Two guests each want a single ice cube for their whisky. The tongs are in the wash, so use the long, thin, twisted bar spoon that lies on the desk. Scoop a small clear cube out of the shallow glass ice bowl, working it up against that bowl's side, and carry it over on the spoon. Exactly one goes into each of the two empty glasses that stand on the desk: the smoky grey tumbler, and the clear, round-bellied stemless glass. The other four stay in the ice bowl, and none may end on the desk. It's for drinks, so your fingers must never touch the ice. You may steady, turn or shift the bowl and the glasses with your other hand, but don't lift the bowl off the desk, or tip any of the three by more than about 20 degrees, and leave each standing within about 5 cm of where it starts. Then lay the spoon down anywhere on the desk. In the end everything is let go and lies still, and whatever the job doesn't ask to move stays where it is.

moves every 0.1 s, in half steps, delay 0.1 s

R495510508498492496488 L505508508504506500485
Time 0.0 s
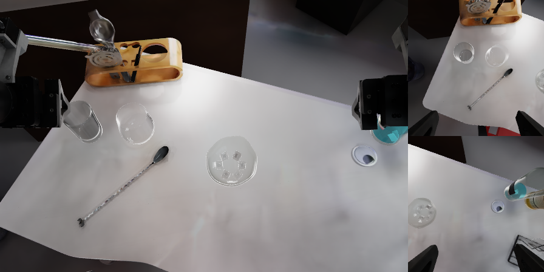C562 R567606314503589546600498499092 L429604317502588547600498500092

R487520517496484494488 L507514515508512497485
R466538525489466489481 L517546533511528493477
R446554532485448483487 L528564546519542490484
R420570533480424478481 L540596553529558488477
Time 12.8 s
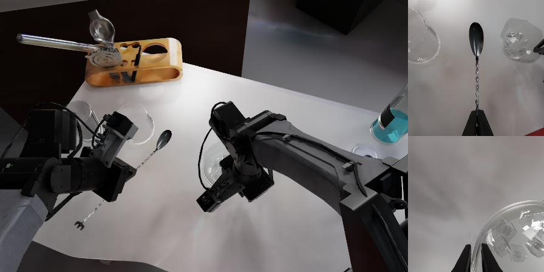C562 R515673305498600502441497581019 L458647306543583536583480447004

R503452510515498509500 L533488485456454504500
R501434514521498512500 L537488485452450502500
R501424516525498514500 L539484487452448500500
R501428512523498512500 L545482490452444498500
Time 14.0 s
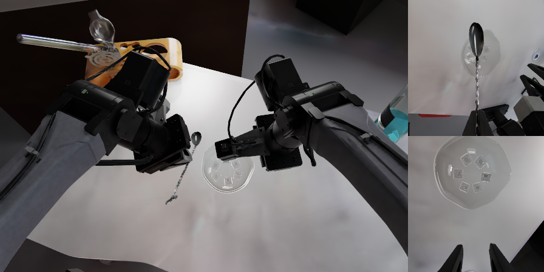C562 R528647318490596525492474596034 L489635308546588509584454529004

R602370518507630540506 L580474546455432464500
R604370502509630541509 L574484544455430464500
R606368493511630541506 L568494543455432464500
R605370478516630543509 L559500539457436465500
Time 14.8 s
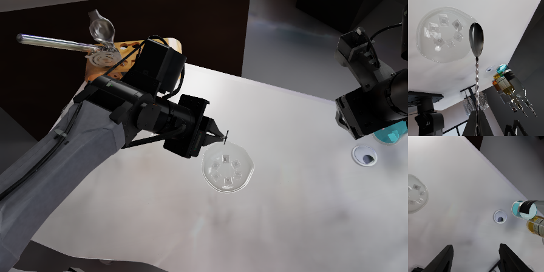C562 R561615318499592540595488530057 L503633317565575512533458584004

R532436471514556521506 L517526515484482495500
R516452481513534511500 L513518509490490497500
R511458489514522505500 L509518507492494499500
R508460495514514501500 L508520505494496500500
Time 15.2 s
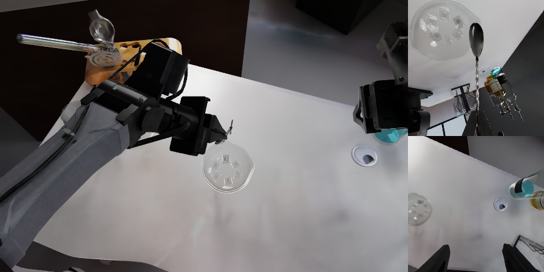C562 R566611315500592540600498504064 L505634319567573513523463590004

R508460497516510499500 L508520503
R508460499516508499500 L508520503
R508460501518506497500 L506520504
R508464501516504497500 L506520504
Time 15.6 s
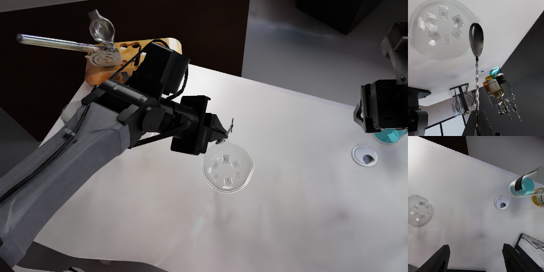C562 R566610314500591541600499501064 L505634319567573513522463590004

R506476502510504497500 L504514502
R506488505506502498500 L502506500
R505500508
R504502506
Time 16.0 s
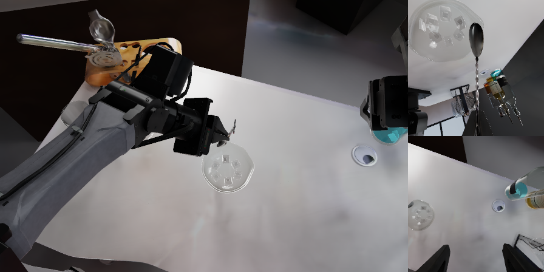C562 R566605313502589546600498499064 L506636319567574512522465591004

R502502506
R502502506
R502502506
R502502506
R502502506
R502504506
R502504504
R502504502
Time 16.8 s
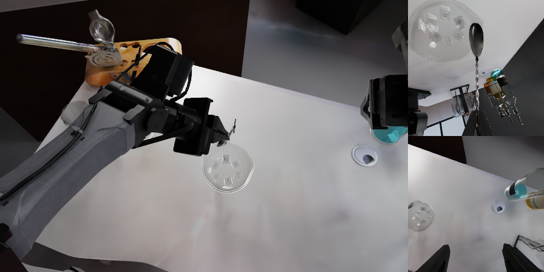C562 R566605314502588547600498499064 L506636319567574512522465591004

R502506500
R500506500
R500506500
R500506500
R500506500
R500506500
R500506500 L498494498502496500500
R500504500 L496488496506490498500
L493486483506490498500
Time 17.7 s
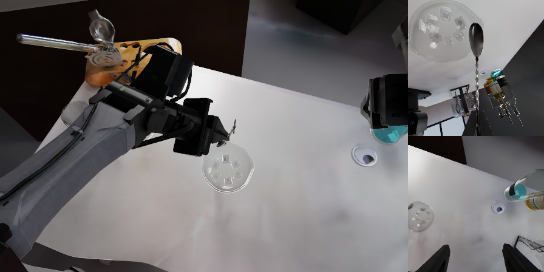C562 R566605314502588547600498499064 L506637319566574512522466591004

L492476473508490495500
L496474474505494494500
L498480480502496494500
L501486492
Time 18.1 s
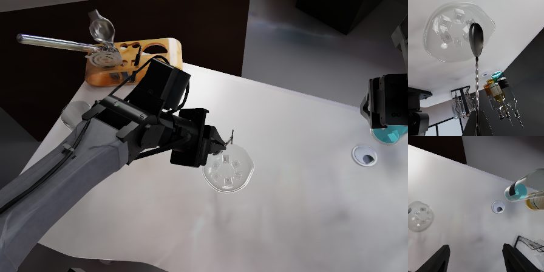C562 R566605314502589546600498499064 L504638314565574514519466592004

L502488496
L504484498
L504484498
L504482498506500496500
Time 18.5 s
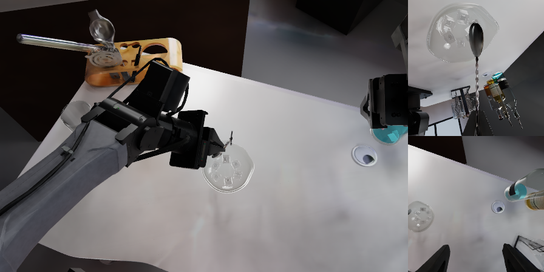C562 R566605314502589546600498499064 L504638314565575514518468593004

L504482498506502496500
L504482498506502496500
L502486500
L502490500
L502494500
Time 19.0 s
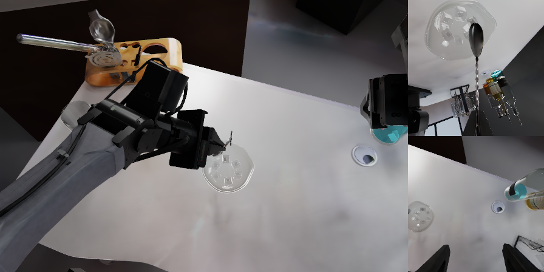C562 R566605314502589546600498499064 L504637314566574515517465592004

hold
hold
L521506482498508502500
L539516465496516504500
L545530458493518507500
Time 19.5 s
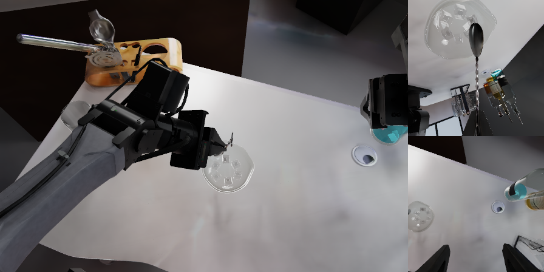C562 R566605314502589546600498499064 L505636312567573514520465592004

L539544465491516511500
L519556488487506515500
L506566502485500517500
L497562512487496517500
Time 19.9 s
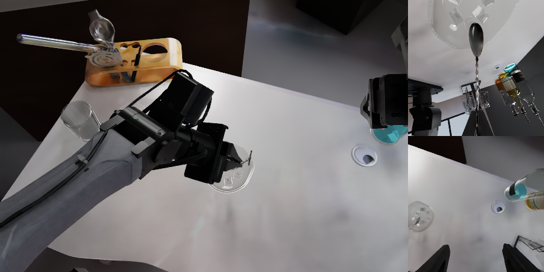C562 R566605314502589546600498499064 L512640306566575505529468590004

L495552512491496515500
L495540510493496513500
L495532510495496510500
L495528508497496510500
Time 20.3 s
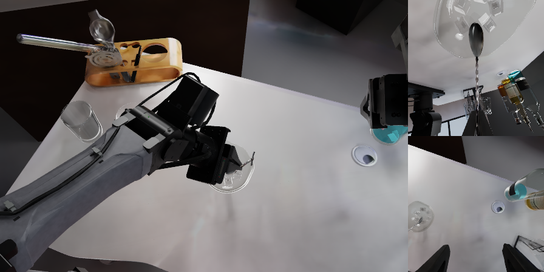C562 R566605314502589546600498499064 L512644306563577503530472591004

L495528508497496508500
L495526508497498508500
L496526506495498508500
L495524506495498508500
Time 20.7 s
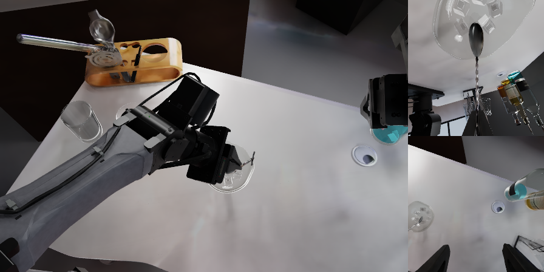C562 R566605314502589546600498499064 L512645307562578503530473592004

L496514504496498506500
L496502502
L498496500
L498496500
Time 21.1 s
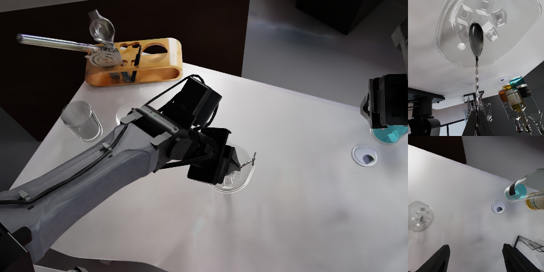C562 R566605314502589546600498499064 L511648307560580502530475592004

L498496500
L498496500
hold
hold
hold
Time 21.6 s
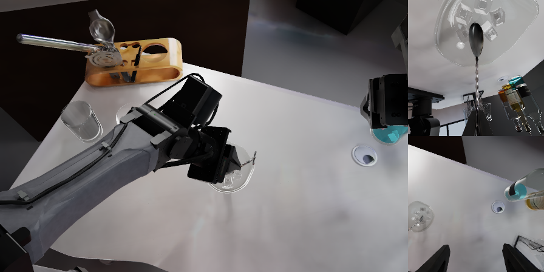C562 R566605314502589546600498499064 L511647308560580503530475592004

hold
hold
hold
hold
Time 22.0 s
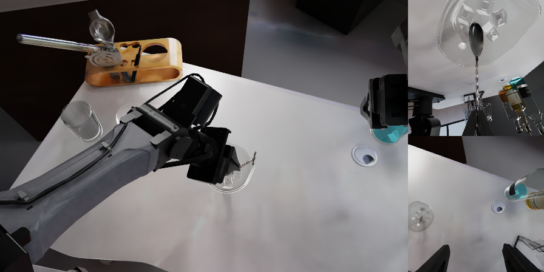C562 R566605314502589546600498499064 L511647307560580502530475592004

L493506511506496505500
L484512521511492513500
L474516530516488519500
L469516537518486521500
L478516526520490522500
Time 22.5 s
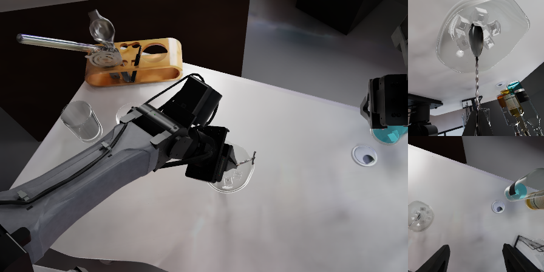C562 R566605314502589546600498499064 L509648309555583507528473592004

L489516515522494522500
L496514506522498524500
L502512500522500524500
L498510504524500524500
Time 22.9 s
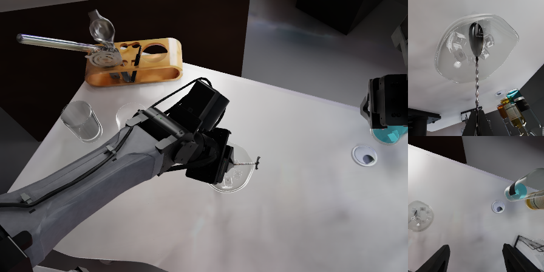C562 R566605314502589546600498499064 L509650310547587514530469590004

L495508508524498522500
L493506511526498522500
L491504513526496524500
L493506511526496524500
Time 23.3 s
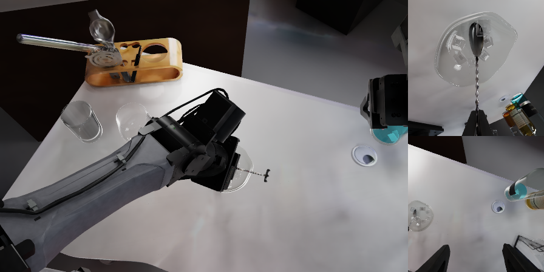C562 R566605314502589546600498499064 L510651309539590521535464586004

L493508511526496524500
L493510511526498526500
L493514511526498526500
L491516511526498526500
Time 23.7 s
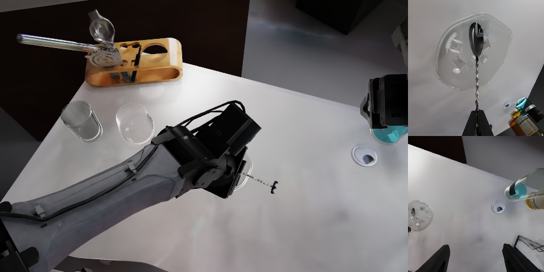C562 R566605314502589546600498499064 L511653308531591529541460582004

L489514513526498528500
L489516513526496528500
L489516513528498528500
L489514513528498528500
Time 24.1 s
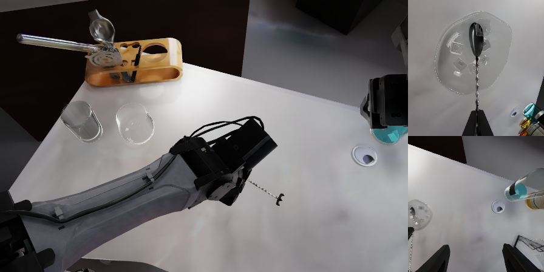C562 R566605314502589546600498499064 L512656307521591537547458577004

L487512515528498528500
L485516515528498530500
L485516515530498530500
L487520507526498530500
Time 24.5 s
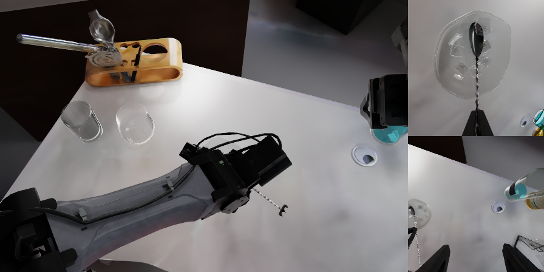C562 R566605314502589546600498499064 L512659306511589544554457572004

L488524499523500530500
L494514495518500525500
L502500496515498517500
L513486489517504515500
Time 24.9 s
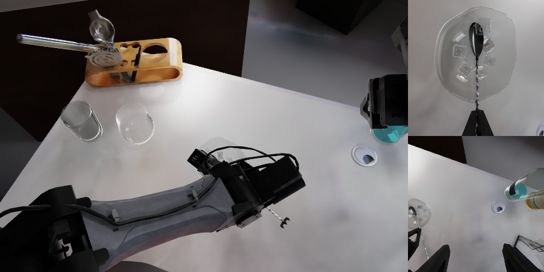C562 R566605314502589546600498499064 L513663304503587550561459568004

L518482480519510514500
L506486471520516520500
L488488471520518526500
L478480478520518526500
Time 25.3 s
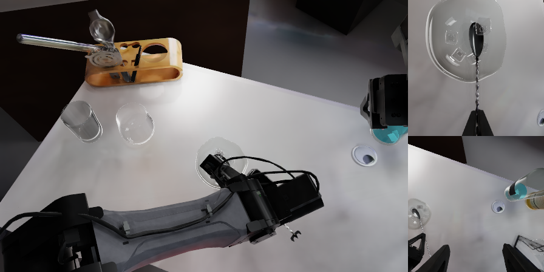C562 R566605314502589546600498499064 L518661300504584554567457561004

L474472480520518528500
L477464484518518523500
L479456490518516519500
L484454497517512511500
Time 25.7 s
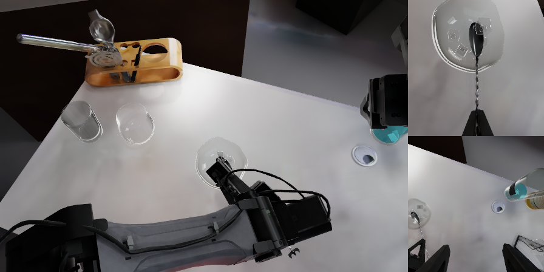C562 R566605314502589546600498499064 L518660295501582558575461553004

L486450503515508507500
L488456505514506503500
L489462507512504503500
L486468505512502503500
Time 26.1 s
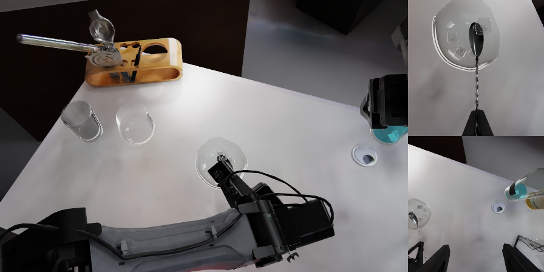C562 R566605314502589546600498499064 L518658294501581559578462550004

L486470505512502503500
L486468505512502503500
L486468505512502503500
L488474505510502503500
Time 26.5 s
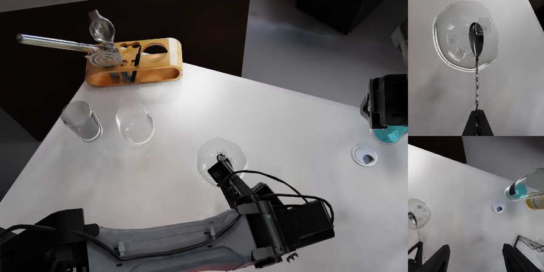C562 R566605314502589546600498499064 L518657294501580560578462549004

L490484505506502504500
L494496502
hold
hold
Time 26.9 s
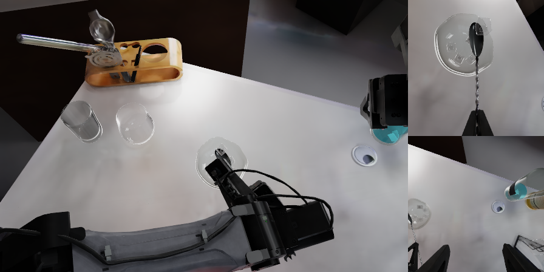C562 R566605314502589546600498499064 L516653295501577563579461547004

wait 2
L490496503500498500500
L478488506502498500500
L465482511504496502500
L453478514504494504500
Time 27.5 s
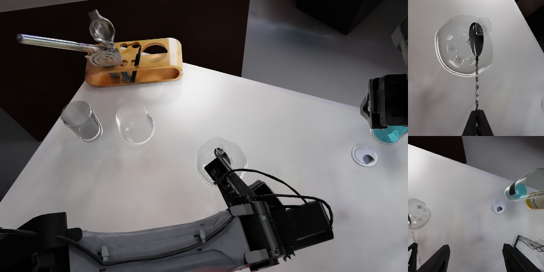C562 R566605314502589546600498499064 L516652295502577564579460546004

L439480519502492506500
L428482526500488506500
R496510506498492498500 L414480533500484504500
R491518515496484494500 L411476535498482504500
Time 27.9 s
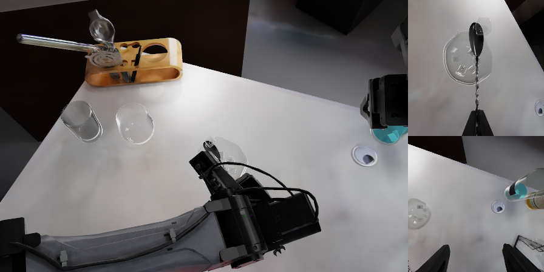C562 R566605314502589546600498499064 L509646297501576566577458548004

R478532520491464487500 L409478539496482502500
R464540527488446479500 L411482539494482502500
R444550531488420471500 L413490543494482500500
R436554533489404467500 L417496543494482498500
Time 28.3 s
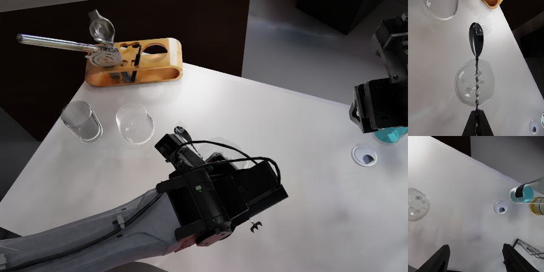C562 R562610316499591540599494516064 L496639304495574567571455555004

R430560532489394465494 L421504546496484496500
R426560530491390467494 L424508550498484494500
R424560524493386466487 L426510552498484494500
R421560518493384468487 L430508556499486490500
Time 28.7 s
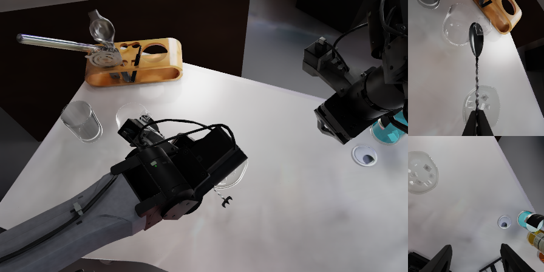C562 R550620319494595530576485563057 L481637312486574566564456563004

R423562512494382470487 L433508560501486488500
R422564506494382472487 L431508562503486488500
R422566498492382475487 L433522568501486490500
R421564492492380477487 L433538570499486492500
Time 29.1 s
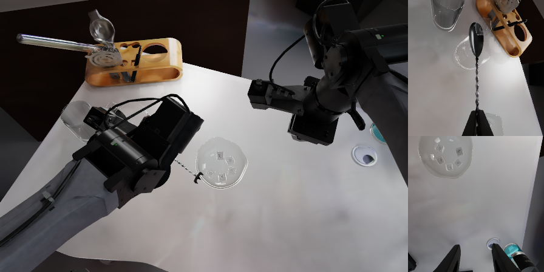C562 R537630319493598519527483595036 L466637320477574563555457571004

R422566484492380477491 L435546567499486492500
R426570478490380479500 L439552563499488492500
R432576473490384481500 L449552558499490492500
R435582471491388483500 L454548552501492492500
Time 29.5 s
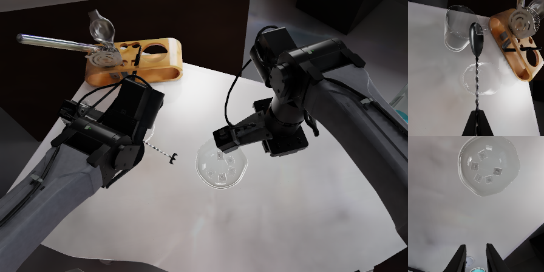C562 R524640316494599510468489594025 L451641328469575559547458578004

R448588472491402485500 L466542547503494492500
R456588475491416489500 L473540540503496492500
R470566482496440494500 L484528531503496492500
R481542487498458498500 L490516525505496492500
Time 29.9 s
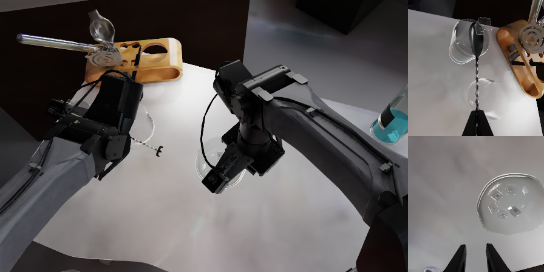C562 R516653310499600502429498570025 L443645331465575557542459581004

R490520495500476500500 L500514522505498492500
R494510496500484500500 L502514522505500492500
R496508494498490500500 L504514522505500492500
R497508492496492498500 L504514522505500492500
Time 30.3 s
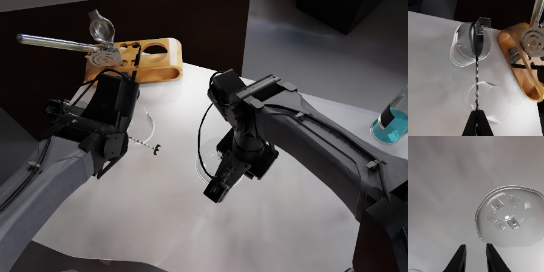C562 R514656310498600502421497562025 L442645332464575556542459581004

R499506490496494498500 L506514520503500492500
R499506490496494498500 L506514520503500492500
R499506490496496498500 L505514518503500492500
R501506492 L507512513504500494500
